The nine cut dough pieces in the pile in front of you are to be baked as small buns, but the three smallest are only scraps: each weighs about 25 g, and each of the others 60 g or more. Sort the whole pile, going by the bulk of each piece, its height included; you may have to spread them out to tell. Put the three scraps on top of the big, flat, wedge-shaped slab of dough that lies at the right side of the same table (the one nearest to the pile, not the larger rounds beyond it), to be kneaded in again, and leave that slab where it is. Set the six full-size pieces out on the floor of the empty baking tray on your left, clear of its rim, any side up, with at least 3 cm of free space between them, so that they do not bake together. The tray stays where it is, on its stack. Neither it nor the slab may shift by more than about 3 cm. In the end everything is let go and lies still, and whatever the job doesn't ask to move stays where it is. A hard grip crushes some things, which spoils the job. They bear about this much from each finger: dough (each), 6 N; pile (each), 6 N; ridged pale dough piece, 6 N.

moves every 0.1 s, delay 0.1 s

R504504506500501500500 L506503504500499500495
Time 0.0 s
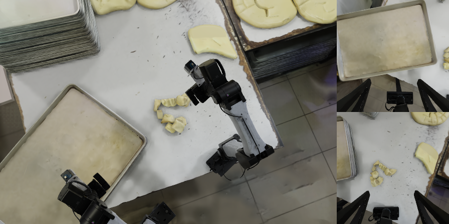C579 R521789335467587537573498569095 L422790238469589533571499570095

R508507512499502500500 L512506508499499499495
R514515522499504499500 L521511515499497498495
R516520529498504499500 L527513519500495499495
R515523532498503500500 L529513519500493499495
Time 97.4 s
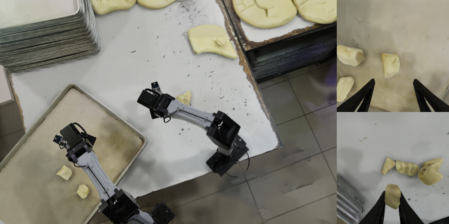C579 R487845327496597522596498528027 L406835276475597508533501594079

R518498535501497501500 L538484521506512504500
R518499534501496501500 L537482521507512504500
R516499534501495502500 L535484520507512504500
R515499536501495502500 L536487520506512503500
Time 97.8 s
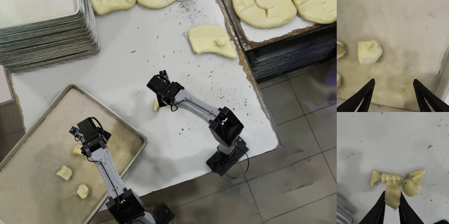C579 R495844339497597524596497526027 L419836282476596512546500589079

R514499537501495502500 L537488520506512503500
R513500537500495502500 L537488521506512503500
R514505537499495502500 L537487520506512503500
R514509537499495501500 L537487521506511503500
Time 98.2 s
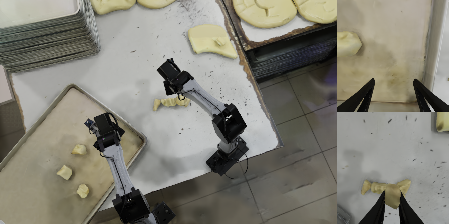C579 R502841352495596527596498526027 L432837288478596516558500582079

R514511535498495501500 L536487520506511503500
R513510536499495501500 L536487520506511503500
R513510538499495502500 L536488519506511503500
R513510537499495502500 L535489519506510502500
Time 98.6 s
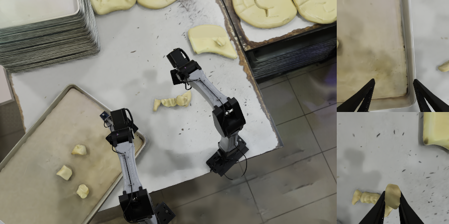C579 R509841364495596528596497527027 L445837295480596521569499573079

R514511538499495502500 L536490519505510502500
R514511538499495502500 L536491520505511502500
R514511537499496502500 L535492521505511502500
R514512537499496502500 L535493524505511502500
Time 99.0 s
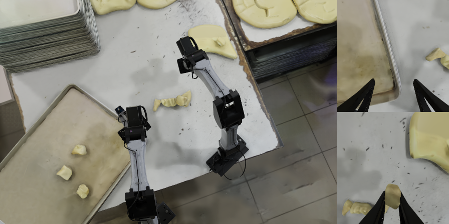C579 R517841377495595530596497527027 L458837299482595525577498563079

R515513536498496501500 L535494526505511502500
R515513535498496501500 L535495526505511502500
R516514534497496501500 L536495525505511503500
R516515533497496502500 L537495526505511503500
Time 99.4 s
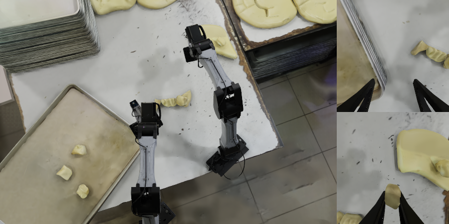C579 R523841391494594533596496527027 L470837305485595528585497553079

R516515533497496502500 L536494526505511503500
R516520532496496502500 L536494526505512502500
R515524531496496502500 L536495526504512502500
R514527529496496502500 L535495525504512502500
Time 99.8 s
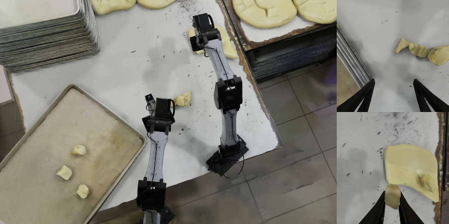C579 R530841404494594535596496527027 L483838312489594532591497542079

R508532517495496502500 L537496524504512502500
R502535508495496502500 L538497521503512502500
R497536501495496502500 L537496520503512502500
R494532501496497503500 L538497521502512502500
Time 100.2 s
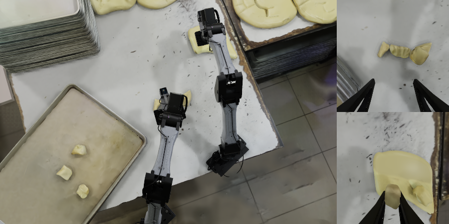C579 R536846411495594534596496528027 L496838319492593536596497529079

R494530500496497503500 L538497520502512502500
R494529499496498503500 L534498518502511502500
R494527498496498503517 L523498510501508502500
R494525497496498502517 L513498506500506501500
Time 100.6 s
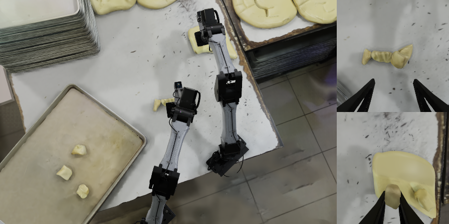C579 R535848411494594534596496529032 L509839326496592538599497517079

R494524497496498502510 L505496504500503501500
R495524497496498502500 L502495503
R496517495496498502500 L501496502
R497508493496499502500 L500497502
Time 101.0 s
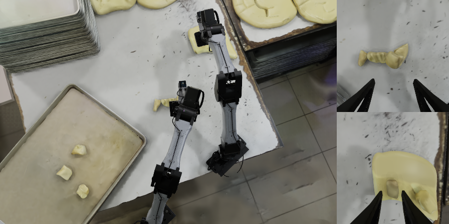C579 R535850411493594534596496529042 L510839326496593537599498515079

R499495492497499502500 L501496503
R500486491 L501496503
R500481491 L501497503
R499477492 L500498502
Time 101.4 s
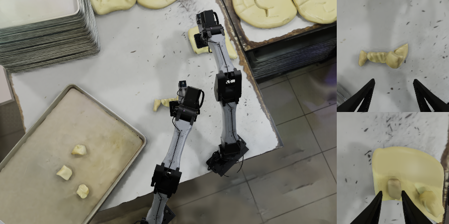C579 R535852410493595530595498530042 L510838326496593538599498514079

R499473495
R499470497
R499467498504499501500
R499467498504500502500
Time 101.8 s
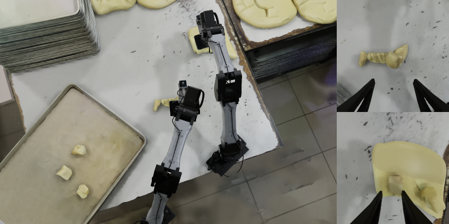C579 R535851408493596527595499530042 L510838326496592538599498514079

R499468499504500502500
R499469499504500502500
R499472499504500502500
R498474499504500502500
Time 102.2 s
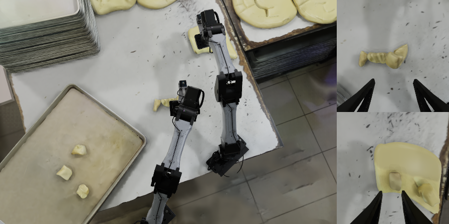C579 R535848407493596527595499530042 L510838326496592538599498514079

R498476500504500501500
R498477500503500501500
R499479500503500501500
R500479501503500501500
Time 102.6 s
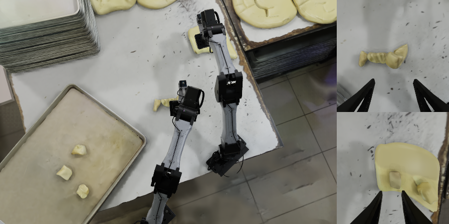C579 R535847407493596528595498530042 L510838326496592538599498514079

R499482500503500501500
R499486501
R499492500
hold
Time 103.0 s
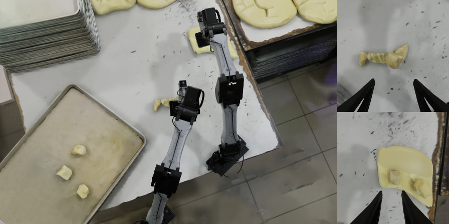C579 R535842407492595531595498530042 L510838326496592538599498514079

R499503499
R500503500
R500503500
R500503500
R500503500
R500503500
R500503500
R500503500
R500503500
R500503500 L500505503501506503495
R500503500 L500511506501511506495
R500503500 L499518509500517509495
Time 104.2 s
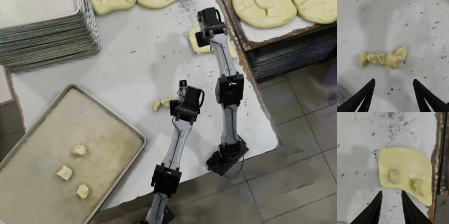C579 R535841407492595531595498530042 L511838327497592539599499511077

R500503500 L498525509499521512500
R500503500 L497528509499516509500
R500503500 L496525509499511506500
R500503500 L496522507500505504500
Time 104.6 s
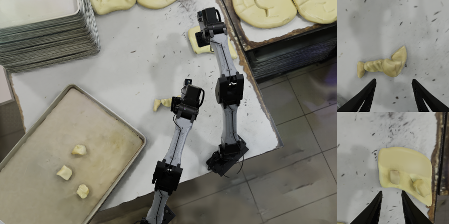C579 R535841407492595531595498530042 L511845331496592540600507493073

R500502500 L495516505499502502500
R500503500 L494514504
R500502500 L493513503
R500502500 L493511504
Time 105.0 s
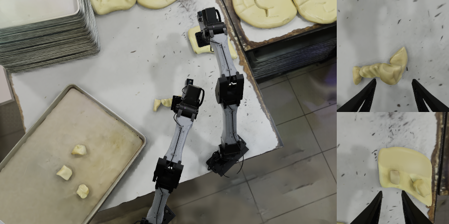C579 R535841407492595531595498530042 L512849332496592540599508491073

R500502500 L494509504
R500502500 L494509504
R500502500 L494510504
R500502500 L495509505
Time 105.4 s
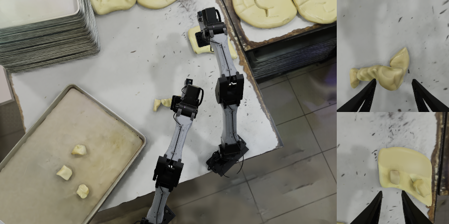C579 R535841407492595531595498530042 L511851333496592539599508491073

R500502500 L494506504
R500502500 L495504503
R500502500 L495501502
R500502500 L495500502
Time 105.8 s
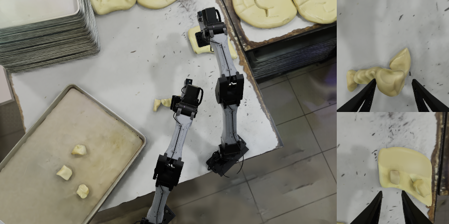C579 R535841407492595531595498530042 L511854334496592539599508491073

R500502500 L495500502
L495500501
L496500501
L497500500
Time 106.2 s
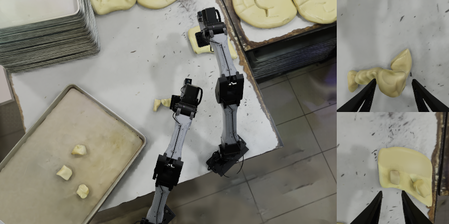C579 R535842407492595531595498530042 L510853334496592539599508492073

hold
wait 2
L501500499500501500495
L501500499500501500495
L501500499500500500495
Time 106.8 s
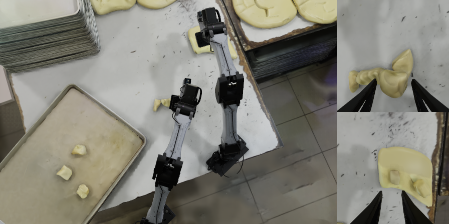C579 R535842407492595531595498530042 L510853335496592540599509491070

L500501498500500500495
L500501498500500500495
L500500498500500500495
L501496500501500500495
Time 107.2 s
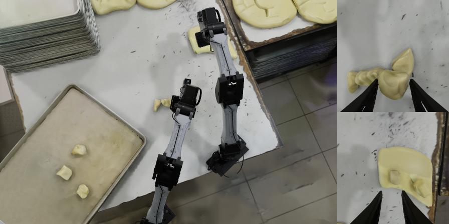C579 R535842407492595531595498530042 L510855334495592539599509491063

L501495501
L501495501
L501495500
L501496500
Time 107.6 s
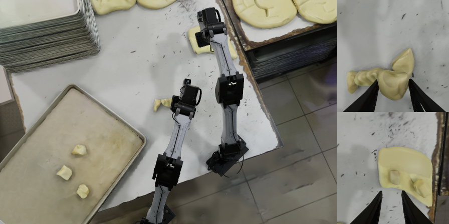C579 R535842407492595531595498530042 L510855334495592539599509491060

L501496500
L501495500
L501495500
L500495500
L500495501
L500495501
L500496501
L500497501
L499498501
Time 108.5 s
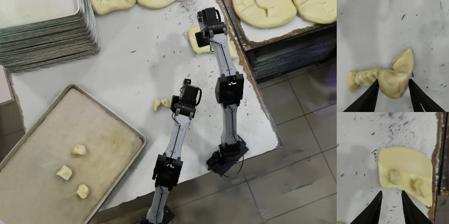C579 R535842407492595531595498530042 L510854334495592539599509491060

hold
L500500500500500500505
L500499500500500500505
L500500500500500500496
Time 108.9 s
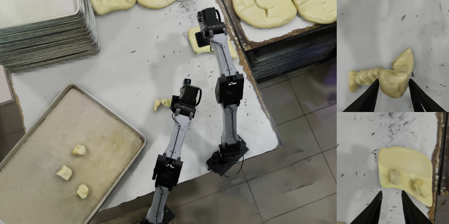C579 R535842407492595531595498530042 L510854334495592540599509491062

L500499501500500500494
hold
hold
hold
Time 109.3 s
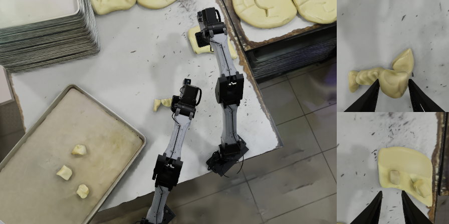C579 R535842407492595531595498530042 L510854334495592540599509491058

hold
hold
hold
L500503499
L500503499
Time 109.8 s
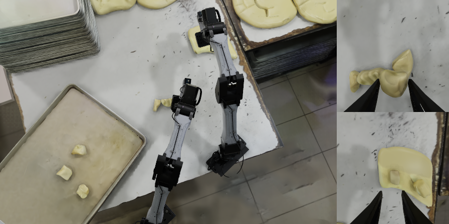C579 R535842407492595531595498530042 L510853335496591540599509491058

L500503499
L500503499
L500503499
L500503499
L499503499
L499503499499500500505
L500502499499500500505
L500502499499500500496
L500502499499500500494
L500502500
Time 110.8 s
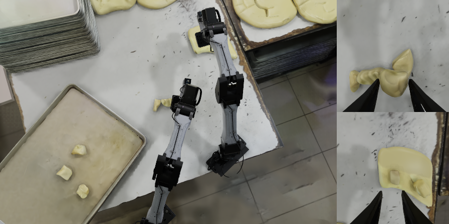C579 R535842407492595531595498530042 L510853334495592540599509491059

hold
hold
hold
L501502501
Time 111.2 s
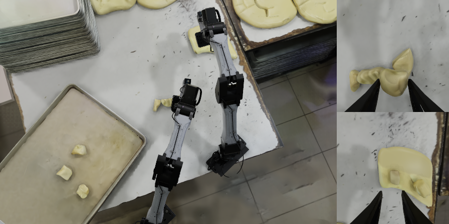C579 R535842407492595531595498530042 L510853334495592540599509491057

L500503500
L500504500
L500504499
L501503499
L500504499
L500503499
L500503500
L500503499
L500503500500500500505
L500503499500500500505
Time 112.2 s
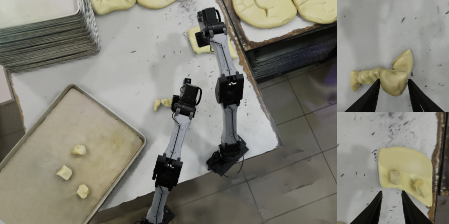C579 R535842407492595531595498530042 L510853335495592540599509491058

L500503499500500500496
L500503499499500500493
hold
hold
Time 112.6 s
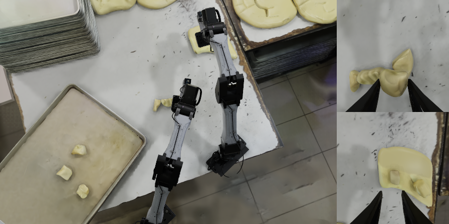C579 R535842407492595531595498530042 L510853334495592540599509491055

hold
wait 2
L501500500500500500505
L501499500500500500505
L500499501500500500496
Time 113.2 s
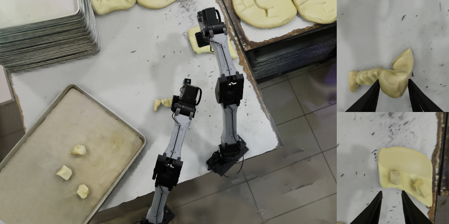C579 R535842407492595531595498530042 L510854334495592539599509491057

L500498501501500500493
hold
hold
hold
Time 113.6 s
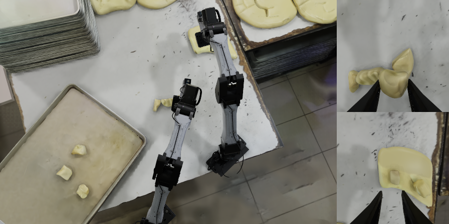C579 R535842407492595531595498530042 L510854334495592539599509491053

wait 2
L499499501501500500505
L499499500500500500505
L499499500500500500496
L500498499500500500494
hold
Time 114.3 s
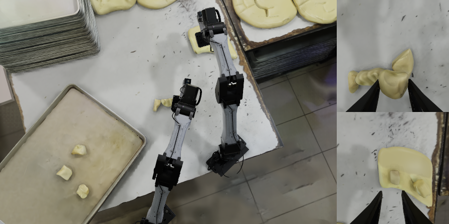C579 R535842407492595531595498530042 L510854335495592540599509491053

hold
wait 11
L500499500500500500505
L500499500500500500505
L500498500500500500496
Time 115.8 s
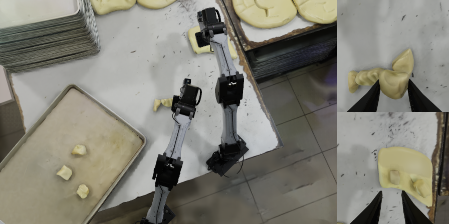C579 R535842407492595531595498530042 L510854334495592539599509491054

L500498501500500500494
L500498501
L500497501
L500497501
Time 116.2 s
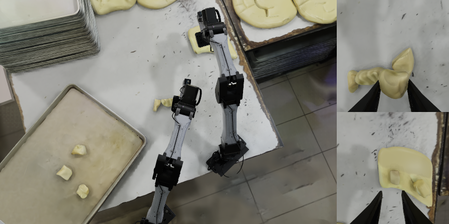C579 R535842407492595531595498530042 L510854334495592539599509491051

L500498501
L500497501
L500498501
L500498502
L501498503
L501498503
L501499504
